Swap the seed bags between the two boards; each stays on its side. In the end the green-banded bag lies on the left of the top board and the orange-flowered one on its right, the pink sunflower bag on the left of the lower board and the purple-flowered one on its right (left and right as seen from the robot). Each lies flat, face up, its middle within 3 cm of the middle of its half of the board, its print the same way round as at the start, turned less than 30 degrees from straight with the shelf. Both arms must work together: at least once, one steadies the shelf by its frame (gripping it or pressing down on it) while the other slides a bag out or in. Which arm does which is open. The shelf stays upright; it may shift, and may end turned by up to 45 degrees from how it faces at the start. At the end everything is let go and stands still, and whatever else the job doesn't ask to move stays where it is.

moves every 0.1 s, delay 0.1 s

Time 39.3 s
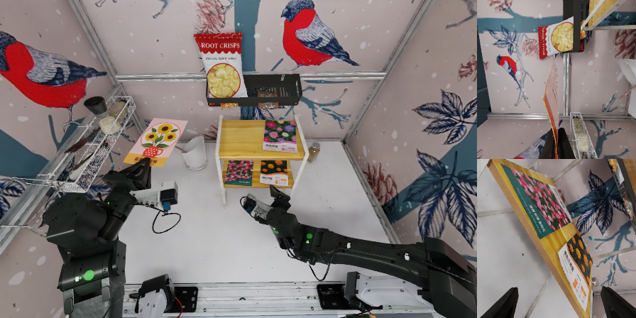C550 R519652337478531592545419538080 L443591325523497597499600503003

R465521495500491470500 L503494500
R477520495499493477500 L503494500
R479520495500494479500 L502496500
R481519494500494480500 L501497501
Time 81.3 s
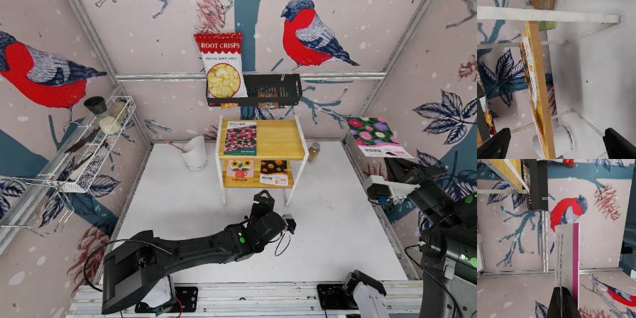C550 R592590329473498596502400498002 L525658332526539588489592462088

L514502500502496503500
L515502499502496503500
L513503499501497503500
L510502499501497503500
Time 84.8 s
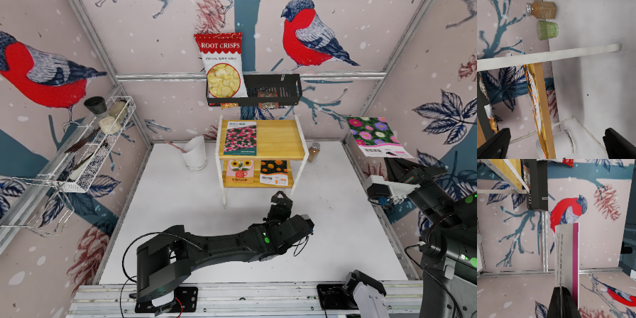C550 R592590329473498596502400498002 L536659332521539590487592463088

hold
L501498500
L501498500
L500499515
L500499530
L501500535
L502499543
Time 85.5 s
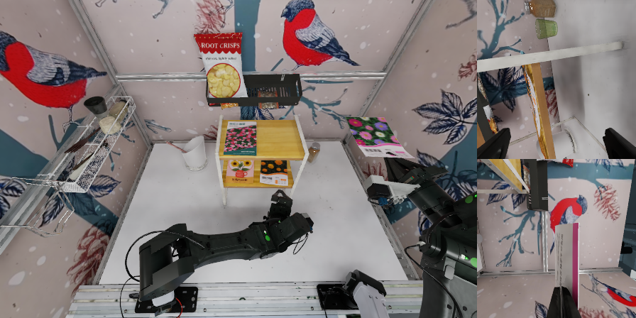C550 R592590329473498596502400498002 L535659337518539590487592463088

L505498544500503498500
L508496539500504497500
L508499540501505497500
L507502541501505497500
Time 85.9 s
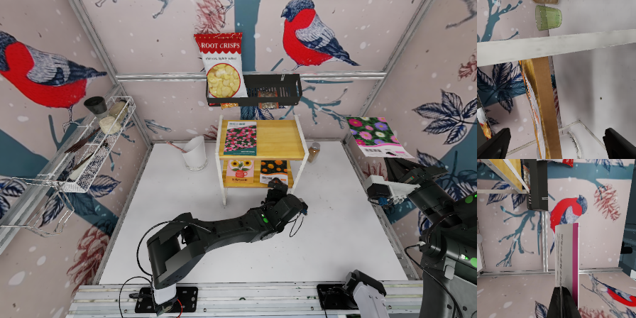C550 R592590329473498596502400498002 L534661352517539590487592462088

L508502530501505498500
L507509521500505498500
L508514513501505497500
L508523509501504497500
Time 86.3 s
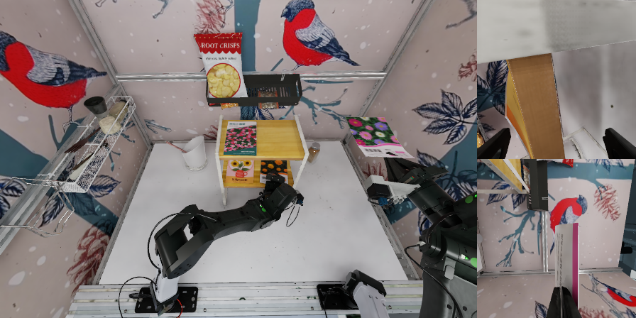C550 R592590329473498596502400498003 L535664358518540590487592462088

L506532506501504498500
L498527496500503499500
L492519487
L489519479497502502500
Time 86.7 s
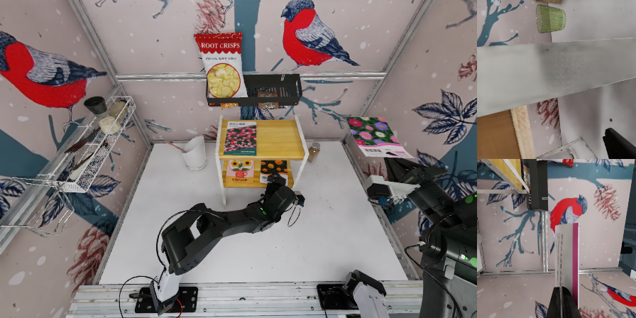C550 R592590329473498596502400498003 L537667359521534592493594467088

L487519473496502504500
L489519468495502505500
L490519467495502505500
L490519467495502505500
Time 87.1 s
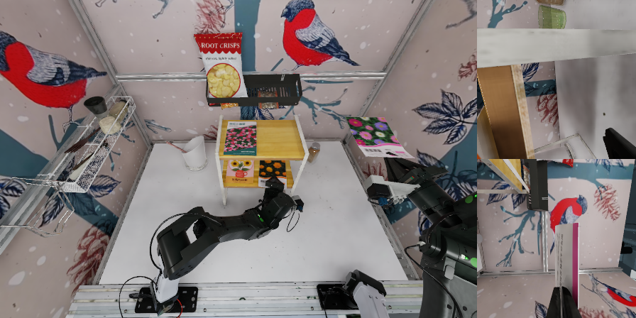C550 R592590329473498596502400498003 L535667352521533592493594468089

L489518468495502506500
L490500479502502504500
L491482490510502502500
L493473495517501500487
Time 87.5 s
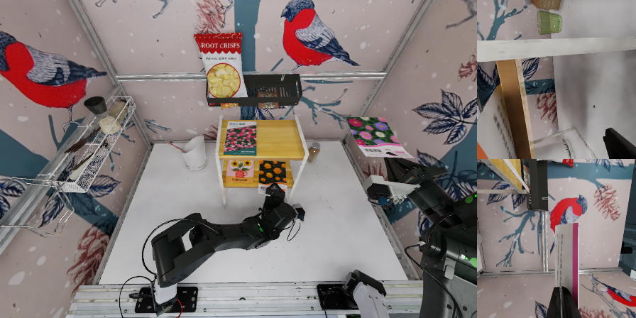C550 R592590329473498596502400498003 L534667345522532592491595469089

L496464497522501497487
L498461495525501494477
L499462494526501492484
L498471496519500493491
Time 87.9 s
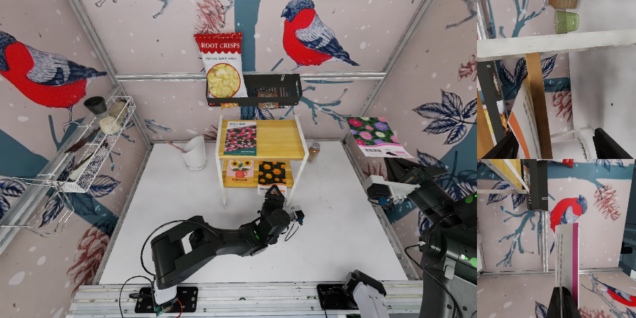C550 R592590329473498596502400498003 L534660344523512596492599489061

L498481498512500495500
L497486499507500497500
L497491499504500498500
L497496498503501499500
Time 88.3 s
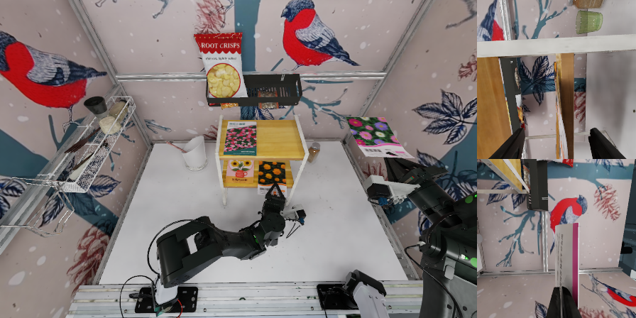C550 R592590329473498596502400498003 L534656344523503597496600498061

L498499498
L498499498
L498501498
L498502498
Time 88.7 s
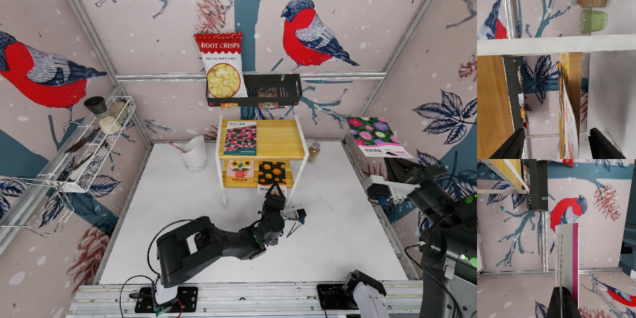C550 R592590329473498596502400498003 L534655344523502597497600499061

L498502498
L498503498
L499502498
hold
